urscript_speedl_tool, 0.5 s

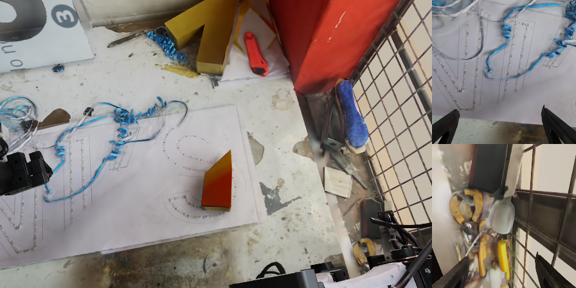R 395 755 29, 40 90 15, 90 -42 12, 70. L -383 635 187, 0 97 26, 94 -8 32, 91. Camera 873, 0 92 38, 100 0 0

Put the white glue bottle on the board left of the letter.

speedl(in_tool([-0.012, -0.001, 0.081, 0.01, -0.06, 0.14]), a=5) # right
rq_move(118) # right
speedl(in_tool([0.000, 0.000, 0.000, 0.00, 0.00, 0.00]), a=5) # left
rq_move(0) # left
